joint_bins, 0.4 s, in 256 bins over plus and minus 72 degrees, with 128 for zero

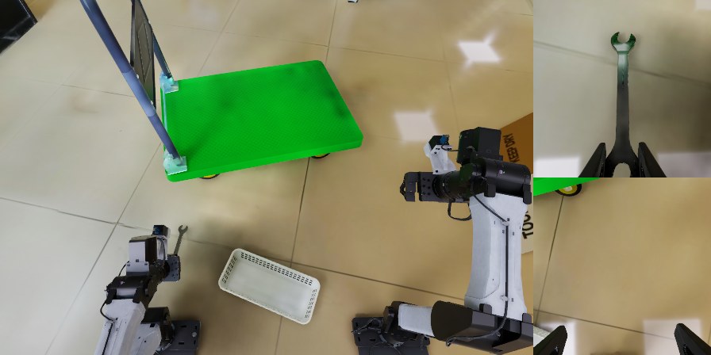R joints -14 78 97 -83 -7 -11, 280 -358 307, 45 1 -89, -3 -100 -3, 95. L joints 2 36 20 -42 5 0, 188 303 69, 53 -7 -85, -1 -100 7, 30. Camera -98 38 931, 56 -2 -83, -2 -100 1

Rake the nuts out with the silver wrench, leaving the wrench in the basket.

128 128 128 128 128 128 255 76 145 143 128 87 66 0
